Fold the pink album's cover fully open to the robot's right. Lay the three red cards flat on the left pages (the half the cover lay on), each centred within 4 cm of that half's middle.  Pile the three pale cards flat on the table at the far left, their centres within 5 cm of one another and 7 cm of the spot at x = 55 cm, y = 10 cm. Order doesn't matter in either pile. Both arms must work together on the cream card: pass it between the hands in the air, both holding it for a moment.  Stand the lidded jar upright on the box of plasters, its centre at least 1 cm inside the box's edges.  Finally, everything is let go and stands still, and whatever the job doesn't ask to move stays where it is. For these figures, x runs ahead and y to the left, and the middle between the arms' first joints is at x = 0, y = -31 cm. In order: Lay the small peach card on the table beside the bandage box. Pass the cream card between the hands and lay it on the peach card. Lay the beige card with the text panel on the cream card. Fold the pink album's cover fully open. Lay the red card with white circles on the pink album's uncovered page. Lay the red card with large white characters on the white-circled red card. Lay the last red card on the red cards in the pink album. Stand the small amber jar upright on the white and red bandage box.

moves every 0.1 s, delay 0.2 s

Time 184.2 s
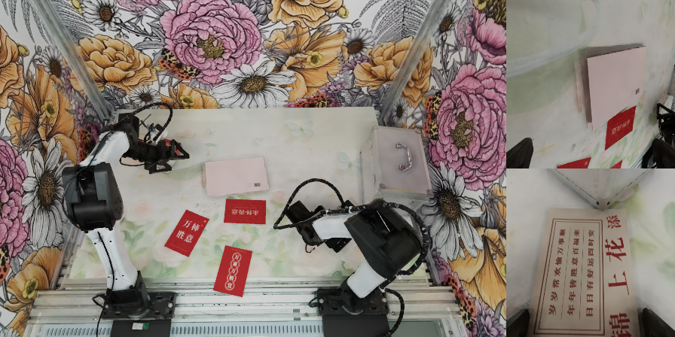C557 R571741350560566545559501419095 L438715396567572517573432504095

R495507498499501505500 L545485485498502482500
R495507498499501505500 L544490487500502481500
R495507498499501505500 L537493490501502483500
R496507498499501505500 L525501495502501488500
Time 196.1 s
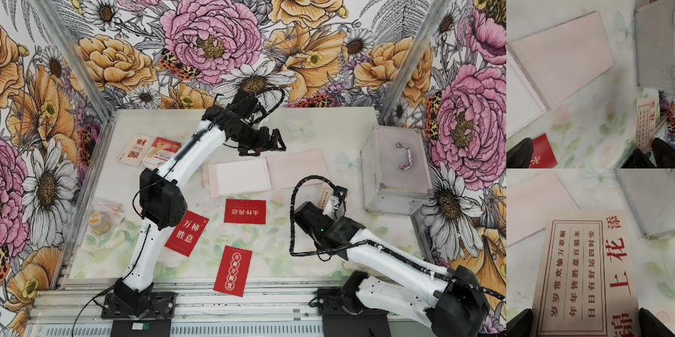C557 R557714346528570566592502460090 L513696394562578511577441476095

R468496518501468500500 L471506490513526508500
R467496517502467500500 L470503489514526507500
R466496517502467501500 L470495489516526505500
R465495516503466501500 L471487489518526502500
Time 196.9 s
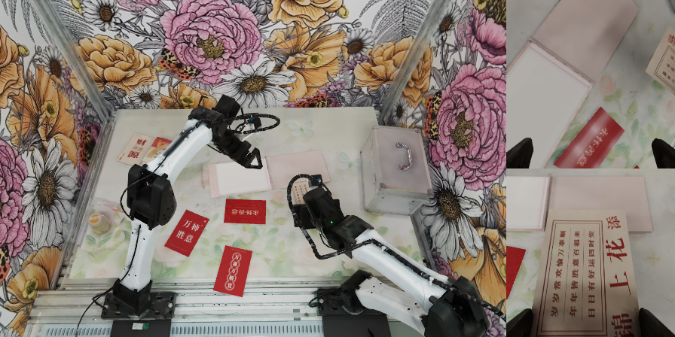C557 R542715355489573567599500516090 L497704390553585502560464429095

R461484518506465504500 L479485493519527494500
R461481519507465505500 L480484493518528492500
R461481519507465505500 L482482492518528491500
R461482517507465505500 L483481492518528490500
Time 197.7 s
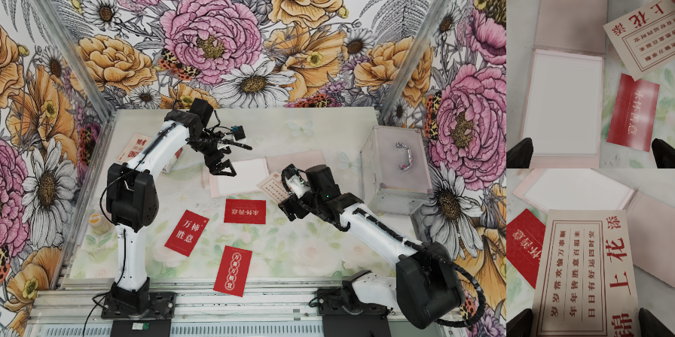C557 R527716362457576549577503564090 L482706390559581501522485404095

R467487510504466505500 L498495483511525488500
R468489507503466504500 L508504481508522489500
R466490511503466504500 L511504482503516491500
R466490512502468504500 L509497488502510492500
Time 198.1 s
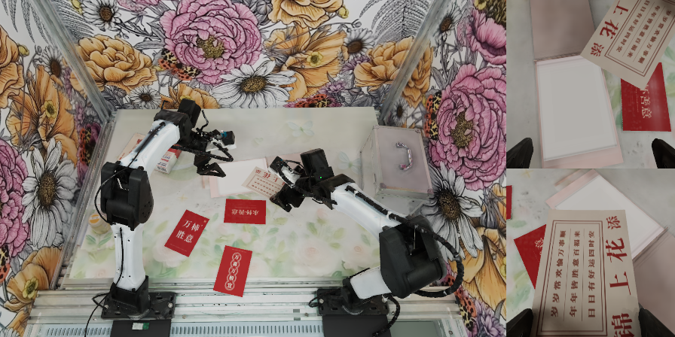C557 R518713369441574534553503585090 L477707390566575498496500400095

R473492508502475504500 L509492491500506493500
R478493505501482504500 L507494491498504495500
R482493503501488504500 L506494490497504495500
R483493507501491504500 L506494490497503496500
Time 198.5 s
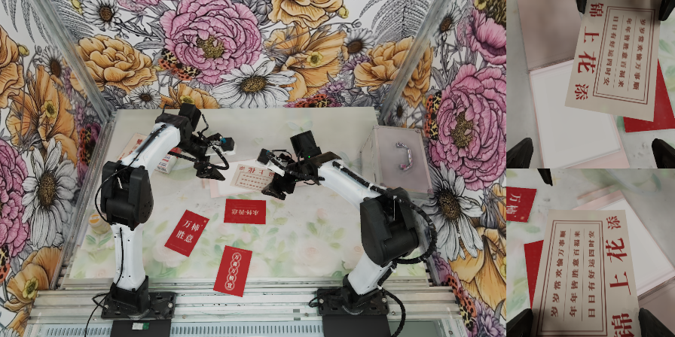C557 R510712375435573519531502595090 L478708389568573496488506401095

R484494508500493504500 L504496490496502497500
R485495505500494504500 L503497492496501498500
R485495504500494504500 L501498494497501499500
R486495502500494504500 L500499497
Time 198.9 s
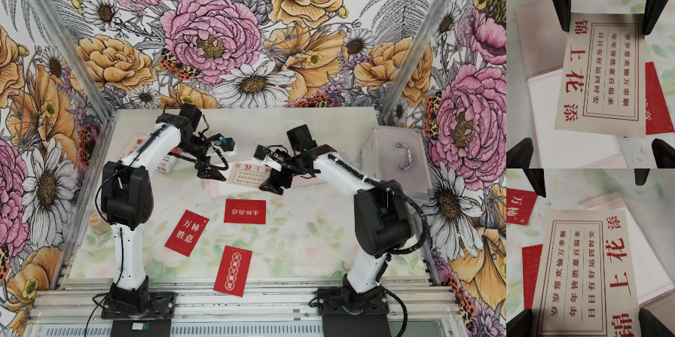C557 R507712378434573517526502596090 L479707387570571493485505401095

R486494503500494504500
R486494503500495504500
R487495502500495504500 L500499502
R489495499500495504500 L500499502
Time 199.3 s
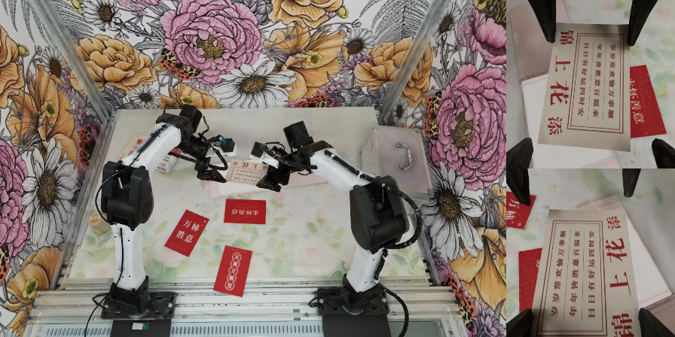C557 R505711381433573516525502597090 L479707386571570491485502401095

R491496498500495504500 L500499502
R491496497500495504500 L500499503
R491496497500495504500 L500500502
R491495498500496504500
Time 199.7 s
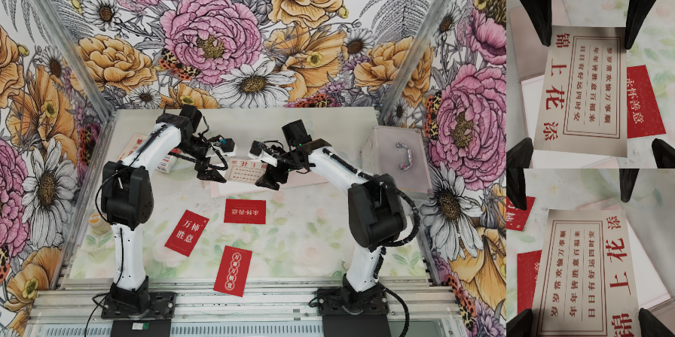C557 R504711381433573515525502597090 L479707386571570491485502401095

R493496498501496503500 L499502501
R495497498501497502500 L499502501
R498499499 L499502501
L499502501
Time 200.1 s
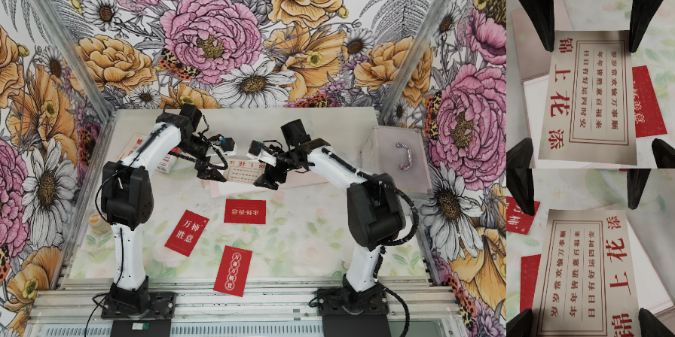C557 R503711381431571513522503598090 L479706386571570491485503401095

hold
hold
hold
hold
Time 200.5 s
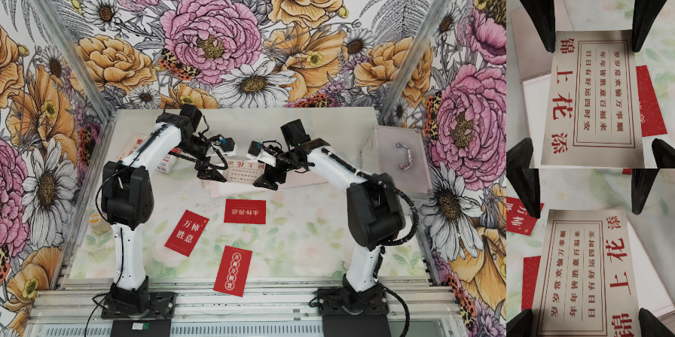C557 R502710381430570512520503598090 L479707386571570491485503401095

hold
L501503500
L503505500499499500500
L504507500498499501500
L503508500
L503509499497499501500
L502506499
L501503500
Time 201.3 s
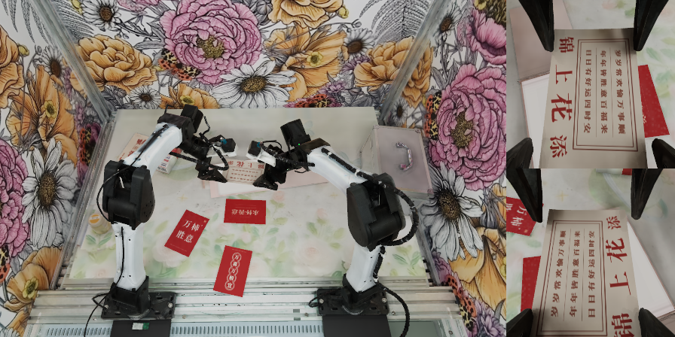C557 R502710381430570513520503598089 L480708386571570490484502401095

L501502500
L501502499
L501502499
L501502499
L501502499
L500502499
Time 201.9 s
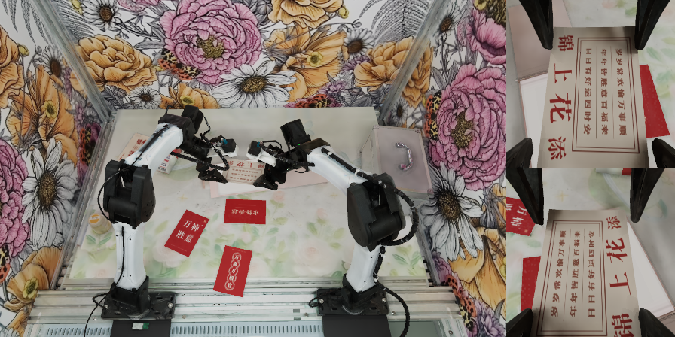C557 R502710381430570513520503598089 L480709386571570490484502401095

L500502499
L499502499
L499502499
L499502499
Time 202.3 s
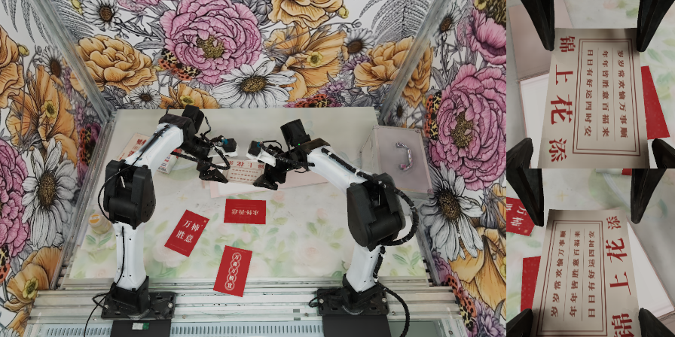C557 R502710381430570513520503598089 L480709387571570490485501401095

hold
hold
hold
hold
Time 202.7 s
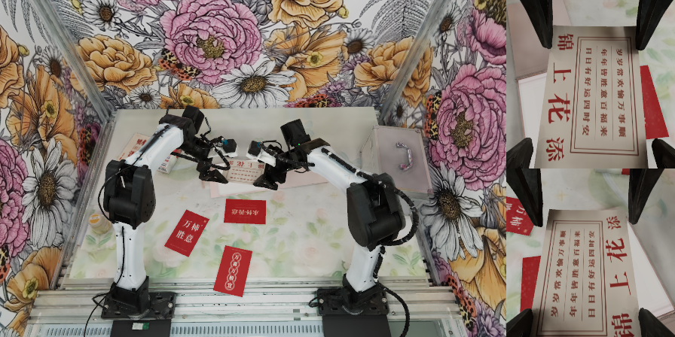C557 R502710381430570513520502598089 L480709386570570490485501401095

L500503500
L500505500499501500500
L500507500498501500500
L500508500
L500505500
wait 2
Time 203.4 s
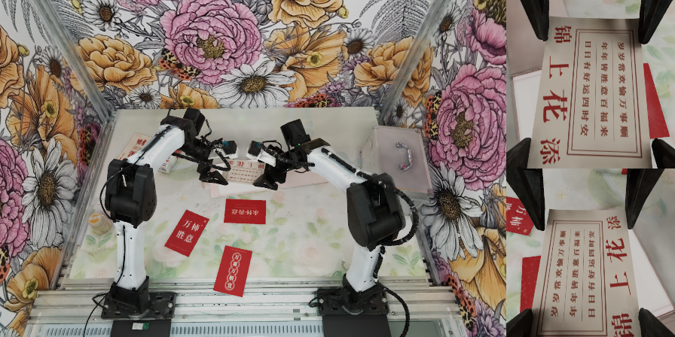C557 R502710381430570513520502598089 L480712386570571489485498401095

hold
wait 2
L500500500500500500495
L500500500499500500495
L500500500499500500494
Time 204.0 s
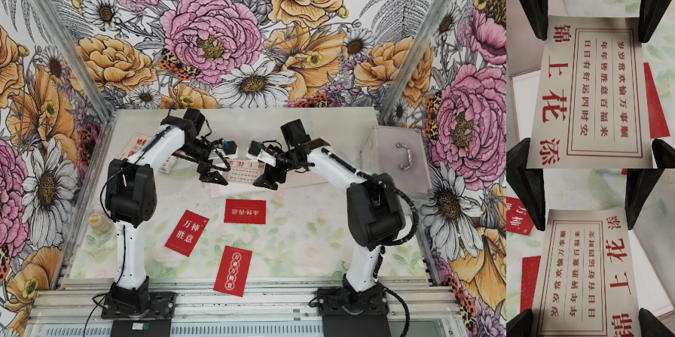C557 R502710381430570513520502598089 L480712386570571488485499401094

L500500499499500500494
L500500499499500500495
L500500499499500500495
L500500499499500500507
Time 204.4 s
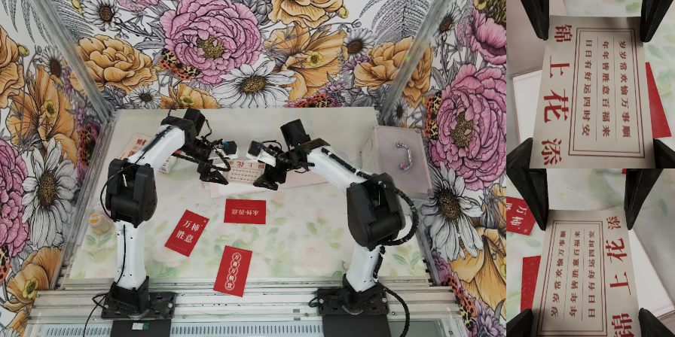C557 R502710381430571513520503598089 L480712386570571489485499401090

hold
hold
hold
hold
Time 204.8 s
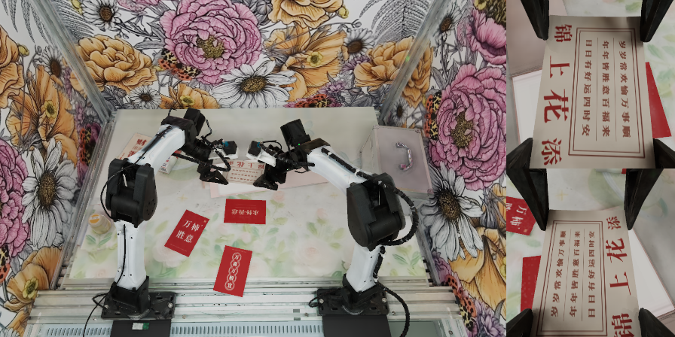C557 R502710381430571513520503598089 L480712386570571488485499401090

hold
R499499500500500500514
R499499500500500500507
R500499500500500500505
L500499502
L500499502
L501499502
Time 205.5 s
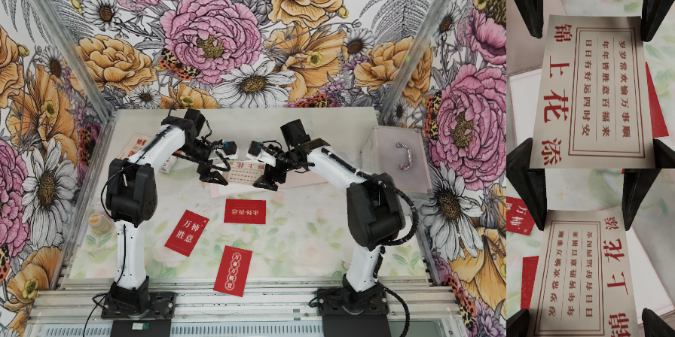C557 R502710381430571513520503598095 L480713386570571487485497401090

L501499501
L501499501
R512492495500502500500 L500499502
R523485489500503500500 L501499501
R526482485500503499500 L501499501
R518487475500508498500 L486498506501494500500
R503497467500512497500 L472498511501488500500
R496507464498515497500 L464498513501485501500
R489507468499517497500 L456491516503481501500
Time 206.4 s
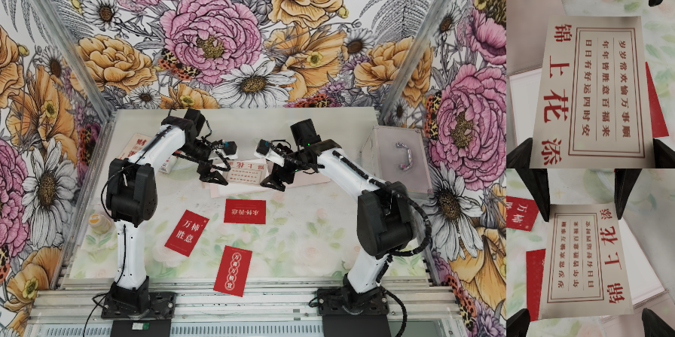C557 R508707377432571517526502597095 L479714386570571488486496401090

R490505475500521498500 L456483519506481501500
R491504478501522498500 L460482517507482501500
R491504478501523498500 L459485518507482502500
R491504479501524498500 L457489518505481503500
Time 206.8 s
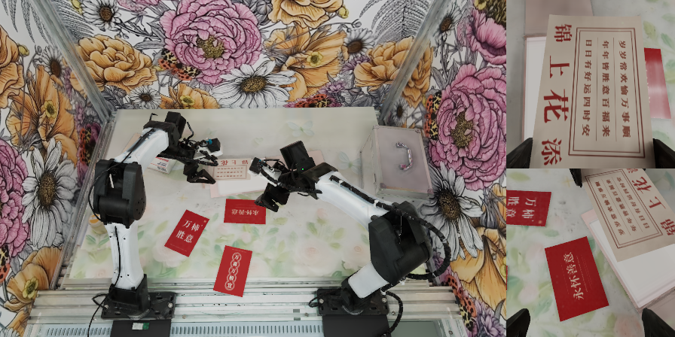C557 R504711363438575523538503593095 L466715390571571498504493400090

R493505480501524498500 L458491517505482503500
R494507479501525498500 L456490518505481504500
R495506479501526499500 L455489517505481504500
R495506480501525499500 L457488517505481504500
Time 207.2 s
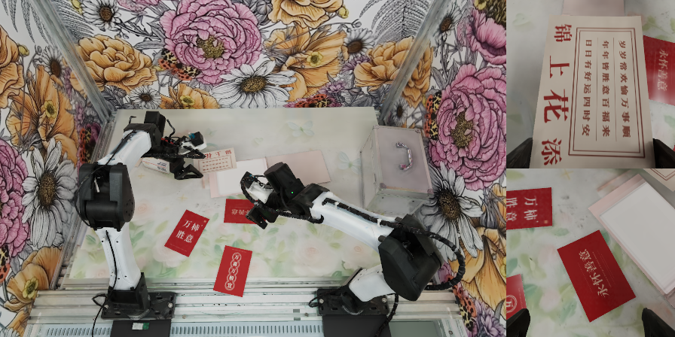C557 R499713353447578532553501585095 L453714394570571511522494403090

R496505480501525499500 L456488517505481504500
R496506479501526499500 L455489517504480504500
R498508479500525498500 L456489516504481504500
R500512477499526498500 L454489516504480504500
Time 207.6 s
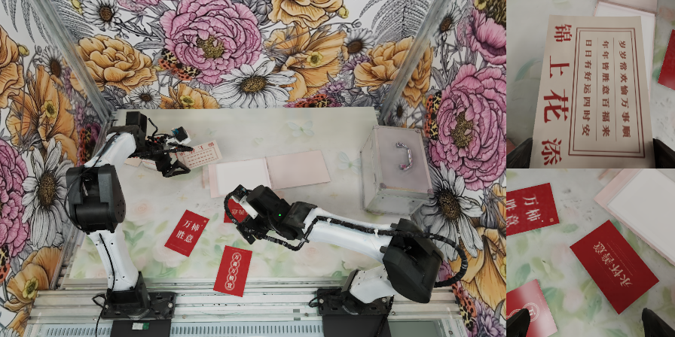C557 R494716344455580540566500575095 L441714399565572523539494408090

R500514478498527497500 L453488516504480505500
R498510479499526497500 L455488516504481505500
R496507479500526498500 L454487516504480505500
R497507478500526498500 L453486517505480505500
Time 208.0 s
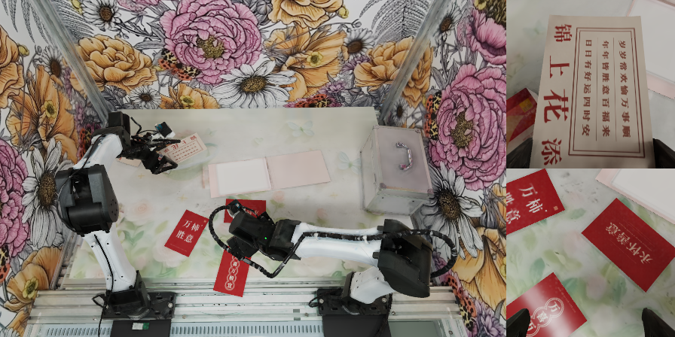C557 R492720335464582545578499563095 L429714403560573533554494416090

R499508478500525498500 L454486518505480505500
R500509477500525497500 L452486519505480505500
R501509476500526497500 L450486521504479506500
R501509476500524497500 L451485522505480506500
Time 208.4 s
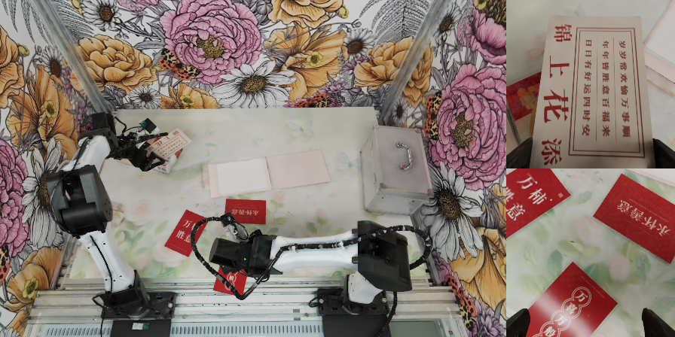C557 R487722325475584548588499548095 L416715406552574542568494427090

R502509475500524497500 L449488522504479506500
R503509475500525496500 L448494521503479505500
R504509477501523496500 L450498520501479504500
R504511475501524496500 L449504520501479504500
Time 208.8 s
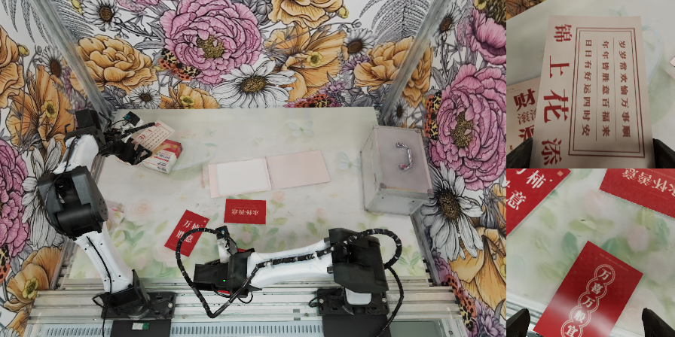C557 R481726314486586549596500527095 L402711411540575553582497443090

R505514474500524495500 L449508520501479505500
R505512477500522495500 L454508518502481505500
R509522486500518495500 L465519515503486505500
R514530495501514494500 L474527512504490505500
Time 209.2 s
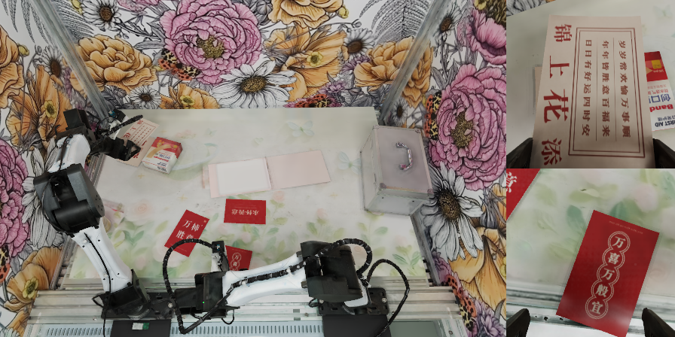C557 R477730305496587548600501507095 L389714415530576558591496458090

R515527501502509494500 L482524509504493505500
R513517502502506495500 L487531506502495504500
R510507503502503497500 L487529506503495504500
R510503503502502497500 L488528506503496504500
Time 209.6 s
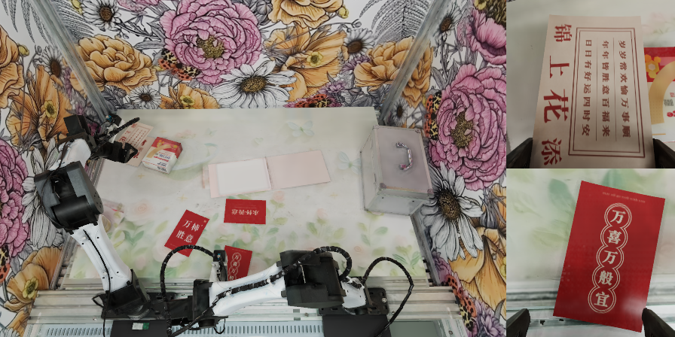C557 R477737302504588547600498495095 L385722417525576559594497465090

R510503503502501496500 L488520505503496504500
R511503503502501496500 L488516506503496505500
R511503503502501496500 L488512506504496505500
R511503503502501496500 L489513505503497505500
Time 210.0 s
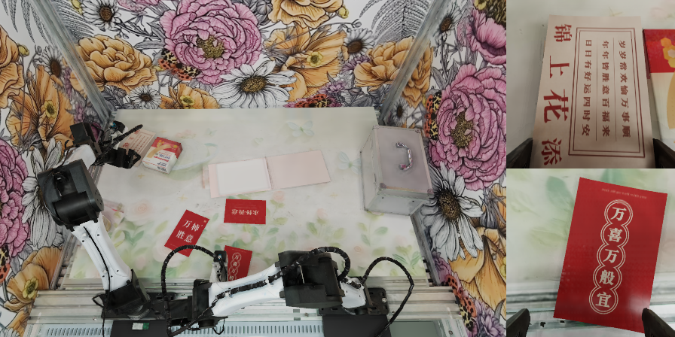C557 R477738302503588547600500494095 L385730417525577559594496465090

R509501503502500496500 L490515503502497504500
R506500503502500497500 L490514503502497504500
R504500502 L490513502502497504500
R503500502 L490512502502497504500
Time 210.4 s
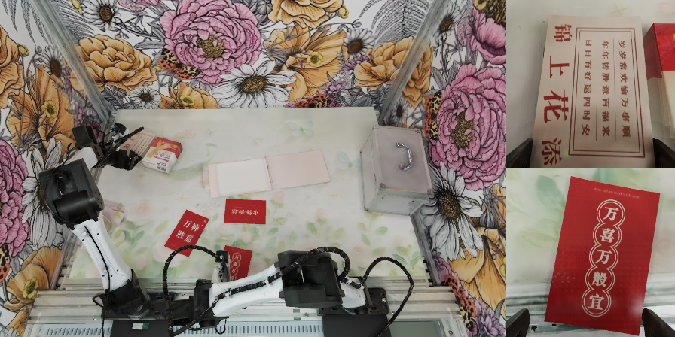C557 R479739302506588547600497493095 L384734418524576560594497466090

R501500502 L490512502502497504500
L490510502502497504500
L490507502502497504500
L490505502502497504500
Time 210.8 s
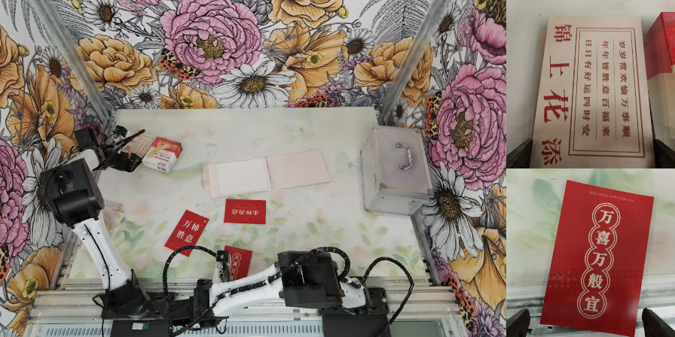C557 R480738302507587548600496492095 L384737418524576561594498466090

L490503502502497504500
L491504501501497503500
L492503501501497503500
L494502501501498502500
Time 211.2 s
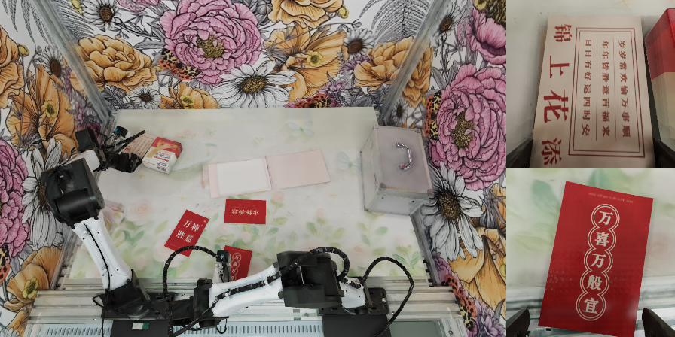C557 R480739303507587549600496492095 L384737418523576561594499466090

L497501500
hold
hold
hold
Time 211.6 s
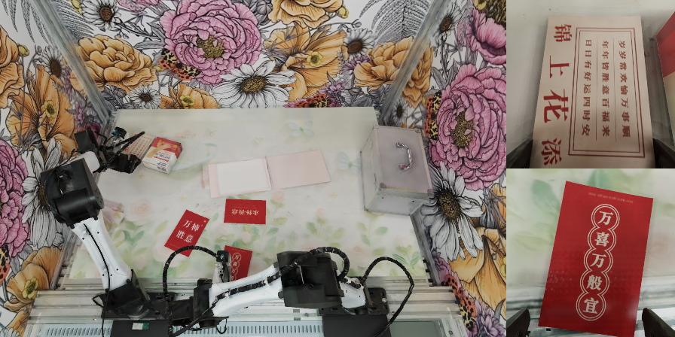C557 R480739303507587549600496492095 L382738418520575563595502468090

hold
R500503499 L500500500499500500514
R501505498500500499500 L501500500499500500506
R502510499500500497500
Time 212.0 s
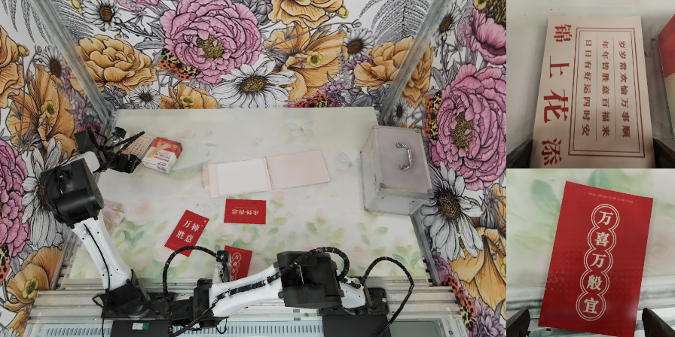C557 R480739303508587549600496492095 L382738418520575563595502468090

R504513499500500496500
R504509499 L501489500
R504503498500500501500 L501479500
R505502498 L500463501
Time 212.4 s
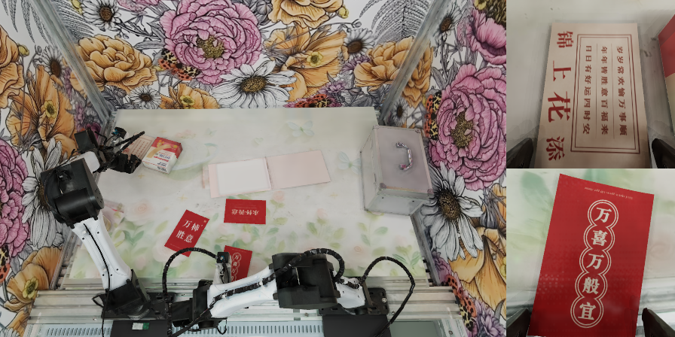C557 R481741303510586549599492492095 L382738418520576562595501468094

R507502498 L499448503
R507502497 L499442504503500501500
R509502497 L500434502504500502500
R510501497 L501431500504500502500
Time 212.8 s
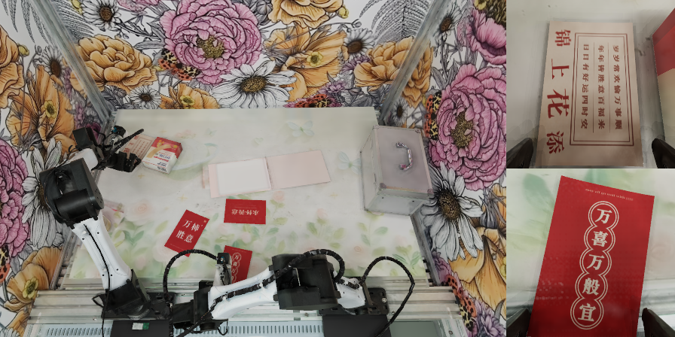C557 R481742303509585551600494493095 L382735417521578559595499468094

R510501497497500499500 L503437498503500501500
R510501497497500498500 L512451486502502502500
R509501497497500498500 L521465473501503502500
R509501497497501498500 L526476465500503502500
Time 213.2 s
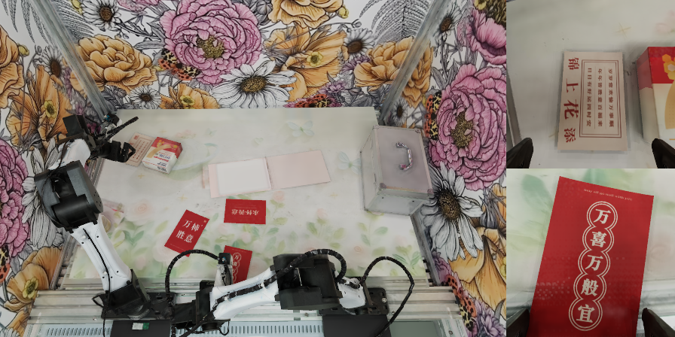C557 R481742303508585552600495493095 L382721418520577561595500469094

R509502497497503500500 L528484463501504503500
R508503497498505501500 L529488466502504504500
R507505497498507502500 L529491467503505504500
R506504497498506502500 L519487481505504505500
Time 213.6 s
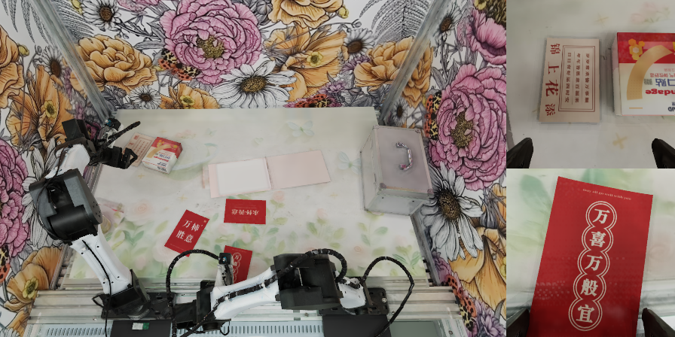C557 R482742303508585551600495492095 L388718406521579558595498468095

R505505497498506503500 L517486483506504505500
R504506498499507503500 L519487481506505506500
R504507498499508504500 L525491472505505506500
R504506498499506503500 L520488480505505505500
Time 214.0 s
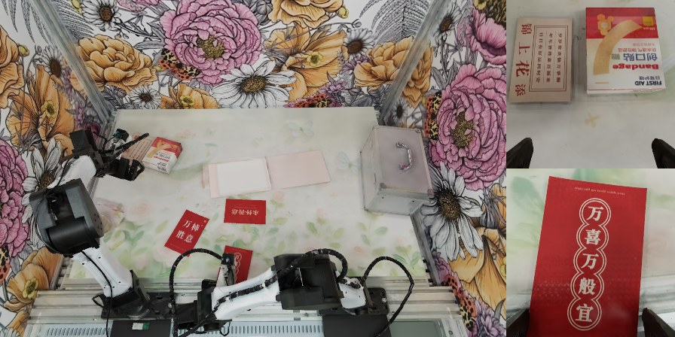C557 R482742303508585551599498487095 L395719396522580555594498466095

R503506498499504502500 L519488481506505505500
R503505499498503501500 L519491480506505505500
R503505499 L525496471504505505500
R503505499 L519492480504505505500
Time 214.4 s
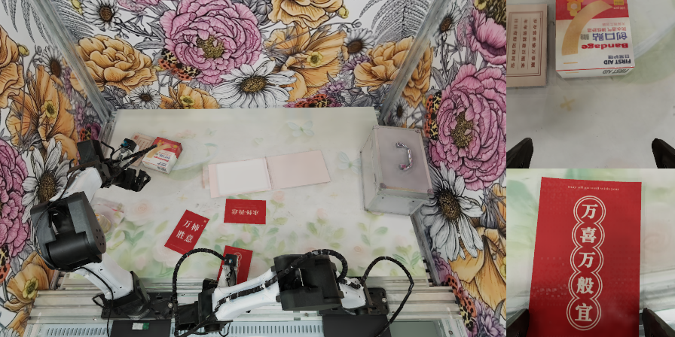C557 R482742303508585552598502483095 L402720387522581554593499463095

R503505498 L518491481505504505500
R503505498 L519493478505504505500
R503505498 L525498469503504504500
R503505498 L519495479504503503500
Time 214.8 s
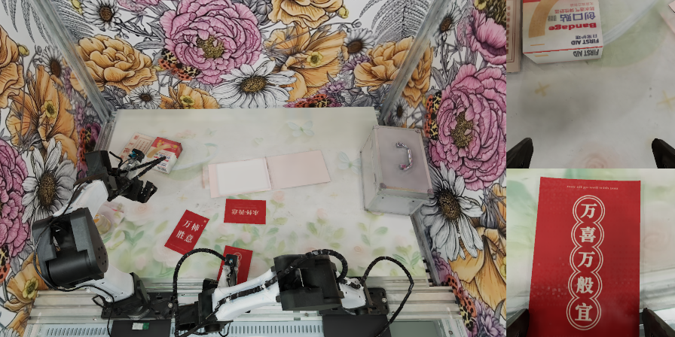C557 R482743302508585552598502482095 L408722378522582553592502460095

R503505498 L517495480504502503500
R503505498 L519498477503502503500
R503505498 L524500469502503503500
R503505498 L518497478503502503500
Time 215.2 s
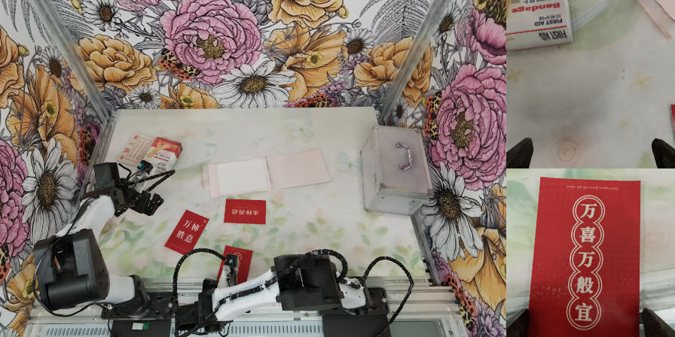C557 R482743302508585552598502482095 L414723370522582553590503457095

R503505498 L517498478502501503500
R503505498 L519502474501501502500
R503505498 L524505466500502502500
R503505498 L517502474
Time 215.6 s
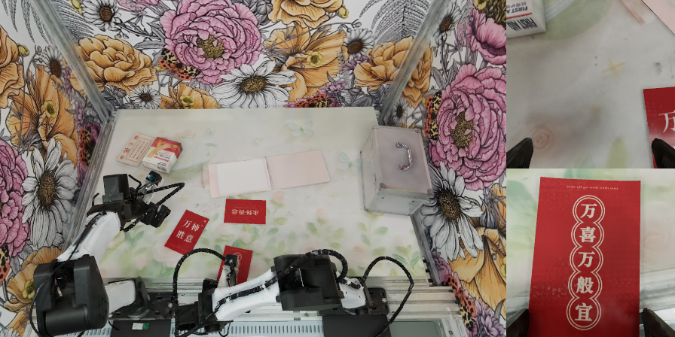C557 R482743302508585552598502482095 L422724361522582552588506454095

R503505498 L516502474500500502500
R503505498 L518504471500500502500
R503505498 L523507463499501503500
R503505498 L515505472
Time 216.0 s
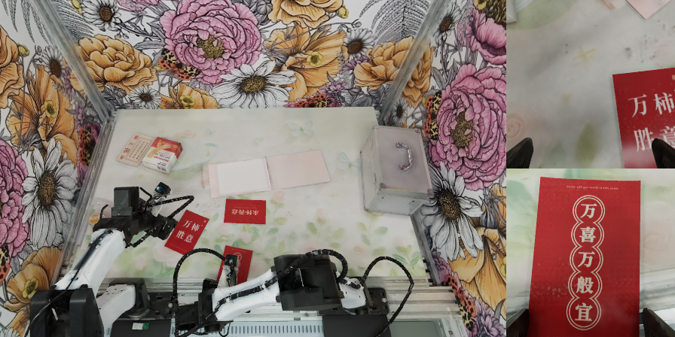C557 R482743302508585552598502482095 L429726352522583552587508451095

R503505498 L512507475499498502500
R503505498 L512510475498498502500
R503505498 L514511473
R503505498 L512508477
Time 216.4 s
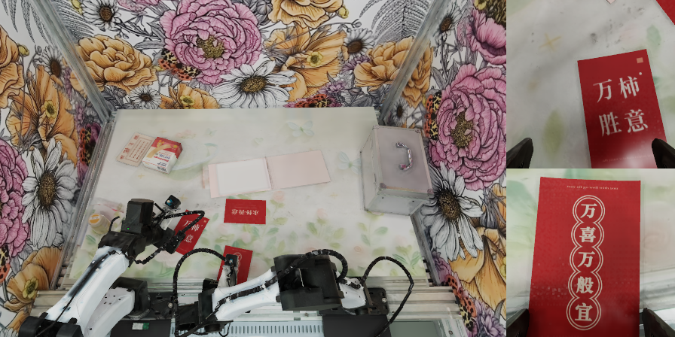C557 R482743302508585552598502482095 L436728342522583550585509447095

R503505498 L504505487500496501500
R503505498 L500508494500495502500
R503505498 L499510499501496501500
R503505498 L500511500502497501500
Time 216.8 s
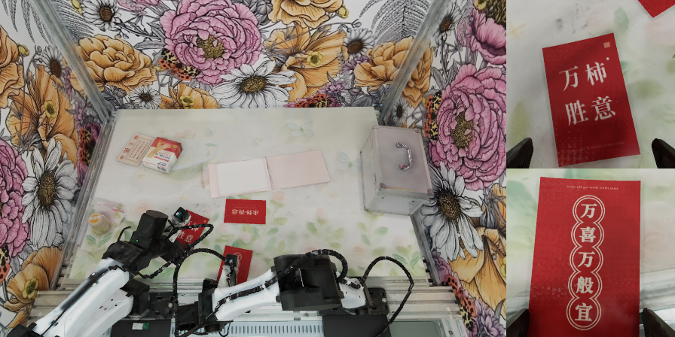C557 R482743302508585552598502482095 L441730335523584549583509445095

R503505498 L502509502
R503505498 L504505505504499500500
R503505498 L504503507504499499500
R503505498 L504504507504499499500
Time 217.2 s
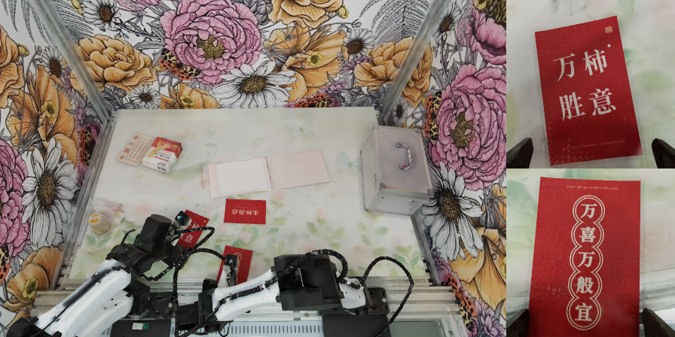C557 R482743302508585552598502482095 L441735334521586547584509447095

R503505498 L504503506504500499500
R503505498 L503501506505500499500
R503505498 L503498506505500499500
R503505498 L502496505505500499500
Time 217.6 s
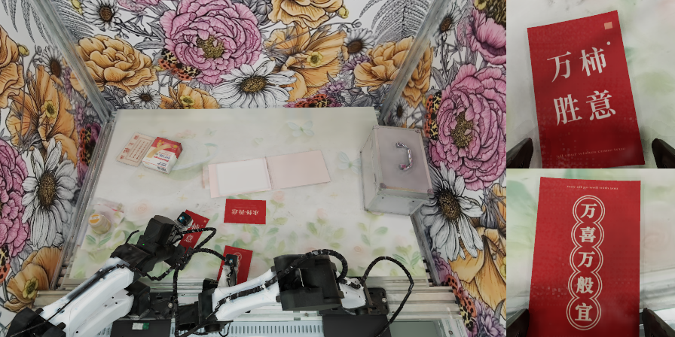C557 R482743302508585552598502482095 L441737334520586547584509447095

R503505498 L502496505504500499500
R503505498 L501496504504500499500
R503505498 L501497503503500500500
R503505498 L501498503
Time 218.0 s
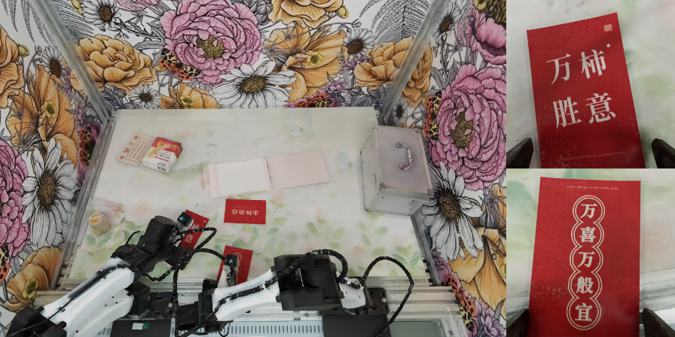C557 R482743302508585552598502482095 L442737335521585548584509447095

R503505498 L501498502
R503505498 L500498502
R503505498
R503505498
